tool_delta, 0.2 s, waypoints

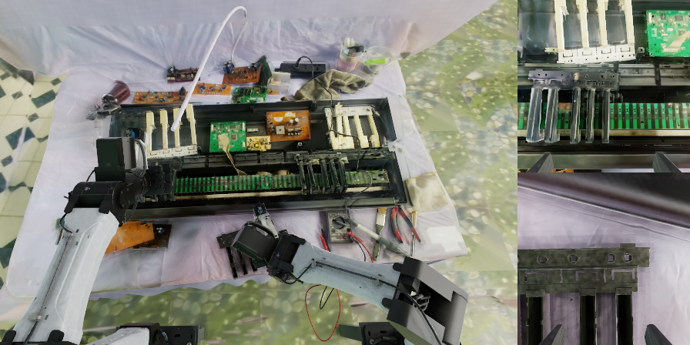R 15 806 183, -11 91 39, 96 -1 28, 61. L -270 650 319, -2 81 58, 100 -1 4, 77. Camera 842, -1 90 44, 100 1 0

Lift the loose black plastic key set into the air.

R497501511500500498499 L500500500500500500501
